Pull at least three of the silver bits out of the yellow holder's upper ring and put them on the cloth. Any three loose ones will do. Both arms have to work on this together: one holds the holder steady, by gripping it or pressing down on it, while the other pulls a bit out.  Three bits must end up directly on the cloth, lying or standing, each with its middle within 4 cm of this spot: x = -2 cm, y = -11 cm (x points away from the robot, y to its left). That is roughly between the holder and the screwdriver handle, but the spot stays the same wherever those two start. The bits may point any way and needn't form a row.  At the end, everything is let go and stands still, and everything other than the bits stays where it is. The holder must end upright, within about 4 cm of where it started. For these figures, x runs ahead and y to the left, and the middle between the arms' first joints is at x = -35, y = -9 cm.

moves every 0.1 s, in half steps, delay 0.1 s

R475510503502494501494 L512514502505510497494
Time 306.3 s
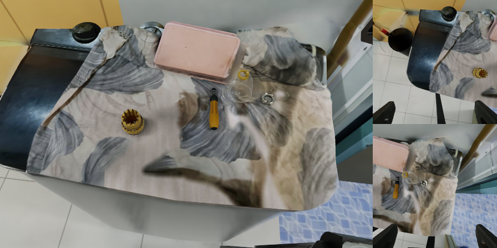C565 R571562312495588546600502507094 L425562307498589545600499508094

R449520505502490501494 L522528502511518493494
R406536508506480502489 L542550506521536486500
R375536511514476501489 L558552511535550482500
R362536514520476504489 L570554519548560480500
R363532522523480503489 L577550529555566477500
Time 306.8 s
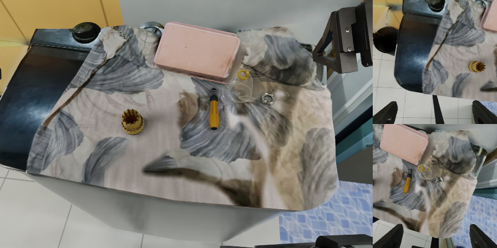C565 R554572312486590541597505524078 L430575304511588546599491495089

R368534532523484506489 L579546536557568477500
R366538535525484507489 L578540538560570477500
R363542538525484507489 L579538536560570477500
R359548540522482508489 L580536532561570475500
R356554543521480509489 L580536529563570474500
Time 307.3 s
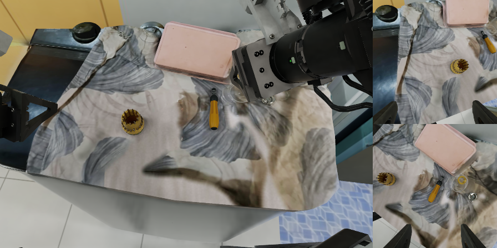C565 R525584312475587542589504545057 L443594305543573554588480457089

R358556541521480509489 L580540529561570473500
R357560538522478511489 L579546526560570474500
R354562536522478511489 L579544523561570473500
R358570531521476512489 L584542520564572472500
R362576529523474513489 L584542517562572471500
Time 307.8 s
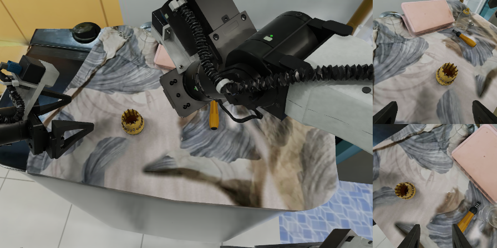C565 R498601315465585540578503562036 L455611308572551546562480424089

R393560526521480512489 L568524512557558474500
R420540522520482511489 L552506509549544478500
R448508519517490511489 L531478510540528483500
R466492516515492510493 L519470508530518486500
R477490509511494506500 L513470506520512488500
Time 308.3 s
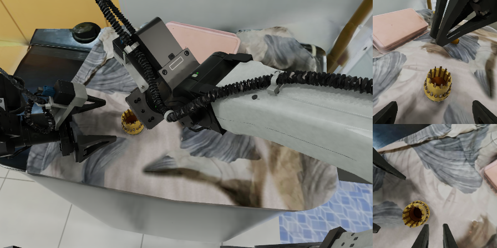C565 R483614318458581541572502570016 L464620309588535533537493408089

R483496505507496504500 L513474503513510487500
R486498501506496502500 L512478502509508489500
R487500500504496501500 L510480500506508489500
R487500500504496501500 L511480499506508489500
R490500500504496501500 L511480499503508490500
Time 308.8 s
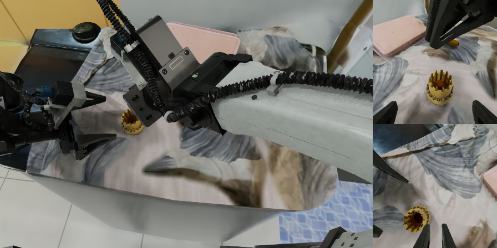C565 R482613319456579542572502570014 L465619310588533533536498407089

R490500500504496501500 L511480499503508490500
R488500498504496501500 L511482499503506490500
R487500500504496501500 L511482499502506488500
R487500500504496501500 L513482497502506488500
R487500500504496501500 L511484496499506489500
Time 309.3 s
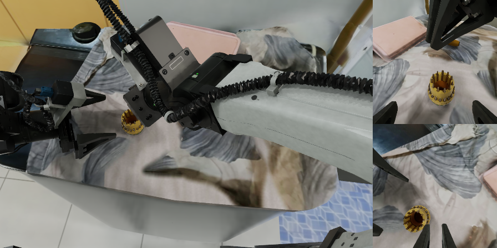C565 R482613319456579542572502570014 L465619310588533534535500406089

R489500501504496501500 L512484495499506489500
R489500501504496501500 L512484495499506489500
R490500500 L512484495499506489500
R491502498 L512484495499506489500
R493502499 L512484495499506489500
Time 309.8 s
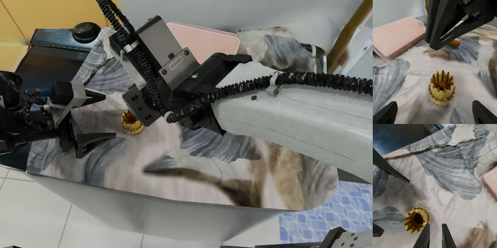C565 R482612319456579543571502570014 L465619310588533534535501406089

R493502499 L512484495499506489500
R493502499 L509486495499506489500
R493502499 L507490498499504492500
R493502499 L503494500
R494504501 L503496500
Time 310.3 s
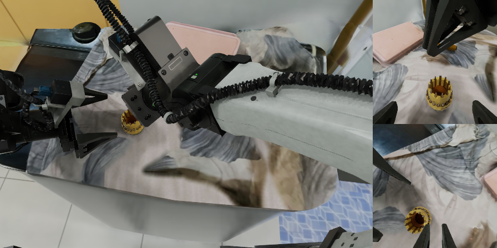C565 R481612319455579543571502571014 L466617310590529532533500406089

R497504500
hold
hold
hold
R492506494 L517518498495504496500
R483510489 L531538497495508493500
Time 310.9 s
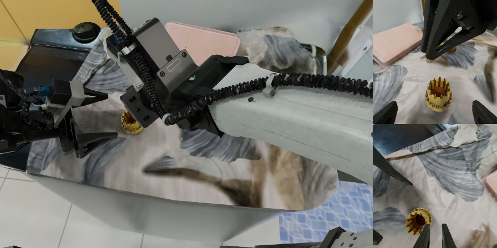C565 R480613319455578543570501571014 L466617310591528531533500406089

R480518486 L545556495494510492500
R483524489501506498500 L548562492495510491500
R493522496500508500500 L538548498498506493500
R497520503502510501500 L529530506504504495500
R501508508500510503500 L513506516513500497494
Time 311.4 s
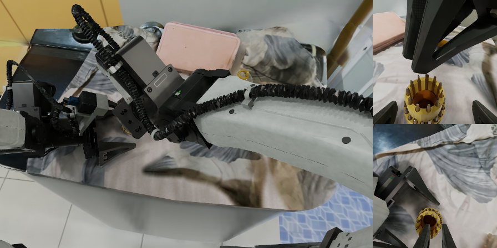C565 R477617315455579541568500574014 L475628308594525522525492403089

R502502510500510503500 L503498518514498499494
R501496508500508503500 L498496512510498500489
R502496507500508503500 L499498504506498499489
R502498507500508503500 L498502499502498501490
R503498505500508503500
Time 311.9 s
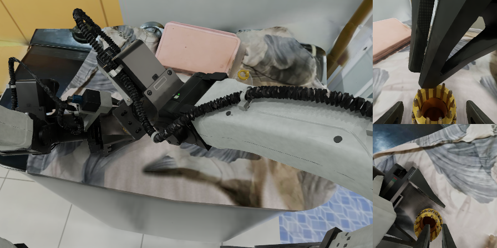C565 R476618315455579542568500573014 L476628311594523523524498403073

R503498505499508502500 L498504496
R503498505499508502500 L498504496
R503498505499508502500 L498504496
R503498505499508502500 L498504496
R503498505499508502500 L498504496
R503498505499508502500 L498504496
R503498505499508502500 L498504496
R502498504499506502500 L498504496
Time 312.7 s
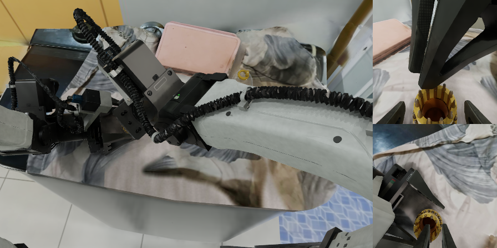C565 R477618316455578543569500573014 L476627311594523524525498403070

R502498504 L498504496
L500504497
L500504497
L500504497500498500494
L498504496500498500494
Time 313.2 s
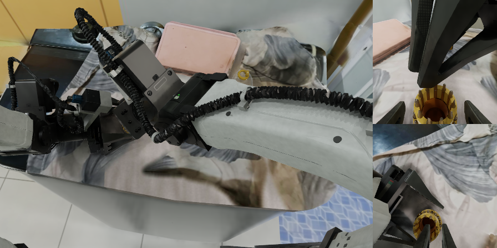C565 R477618316455578543570501571014 L476627311594523524525499403069

L498504496499498502489
L498504496499498502489
L498504496499498502489
L498504496499498502489
L498504496499498502489
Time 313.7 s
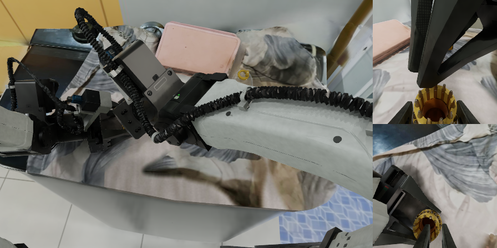C565 R477618316455578543570501571014 L476627311594523524525499403051

L498504496499498502489
L500504497499498502494
L500504497497498500494
L498504499497498500494
L498504499499500502504
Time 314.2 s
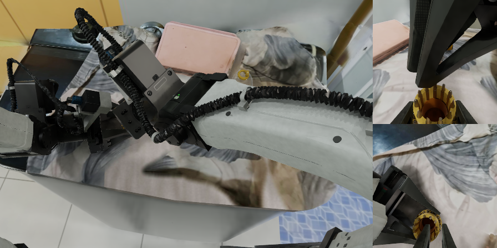C565 R477618316455578543570501571014 L476627311594523524525499403049

L498504499
L498504499
hold
hold
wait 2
L499504502
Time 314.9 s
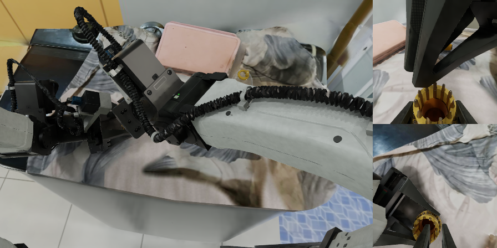C565 R477618316455578543570501571014 L476627311595522524524500403049

L499504502
L499504502
L499504502
L499504502
L499504502
L499502502
R501510498 L499504502
R503516497
R504516498
R504520498
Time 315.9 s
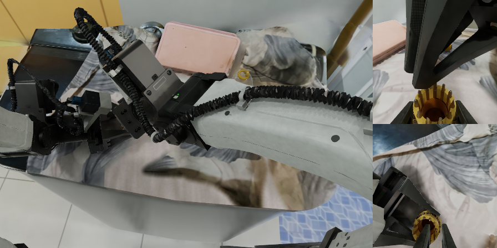C565 R477618316455578543570501571014 L476627311595522524524500403049

R501524498 L499502502
R503524497
R503526497
R505524497
R504522498
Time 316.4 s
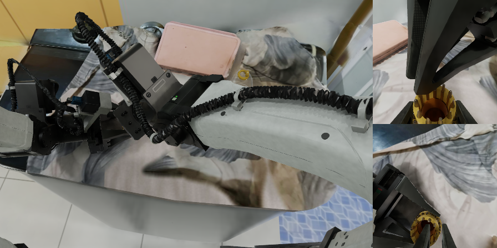C565 R476620316456579543570501571014 L476627311595522524524500403049

R504520498
R503518497
R503514497
R503514497
R505514497
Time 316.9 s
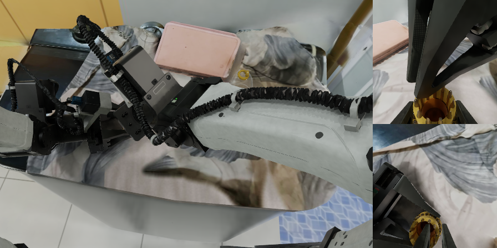C565 R476621316456579543570501571014 L476627311595522523524500403049

R505514497
R505514497
R504514495
R504514495
R503510497
R503506500
R503506500
R503508500
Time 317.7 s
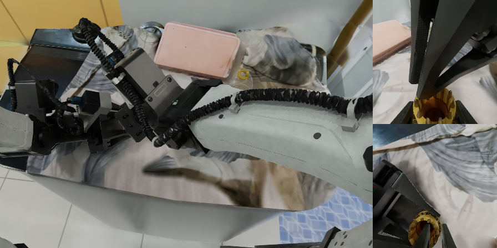C565 R477622316456579543570501571014 L476627311595522524524500403049

R501506498
R501508498
R503508497
R503508497
R503508497
R503508497
R504508498
R503506500
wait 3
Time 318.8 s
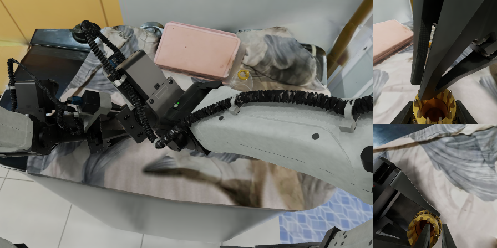C565 R477623316455578543570501571014 L476627311595523524524499403049

hold
hold
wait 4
R498500499500500500495
R498500499500500500495
R500500500500500500494
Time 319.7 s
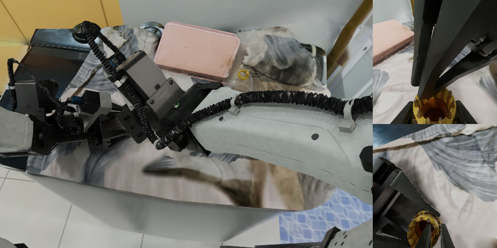C565 R477623316455578543570501571011 L476627311595523524524499403049

R502500501500500500495
R502500501500500500495
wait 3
R501500498500500500504
R501482498
R501460498
R501440498
R501418498
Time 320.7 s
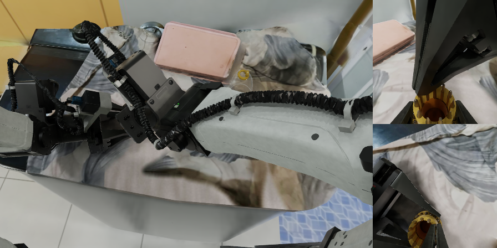C565 R477623316455578543570501571002 L476627311595523524524499403049

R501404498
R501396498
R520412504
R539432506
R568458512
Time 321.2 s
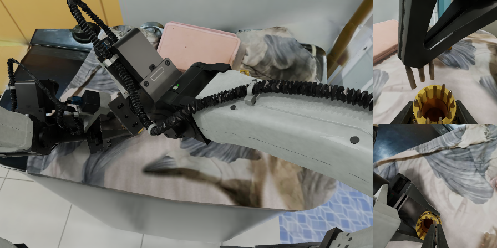C565 R477613316455578543570501571002 L476627311595523524524499403049

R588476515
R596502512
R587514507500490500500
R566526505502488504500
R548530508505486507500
